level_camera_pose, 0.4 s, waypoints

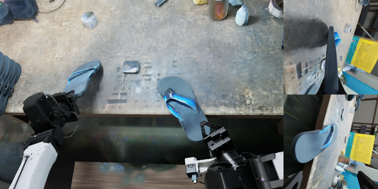R 48 755 192, -41 44 80, -22 -90 39, 94. L -384 709 343, 1 56 83, -12 -82 56, 11. Camera 1031, -18 90 41, 98 20 0
R512689298459544580478410539094 L404677336501556583488418556011

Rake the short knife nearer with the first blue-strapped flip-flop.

R512689298459544579479410539095 L404664341501539592494408539000
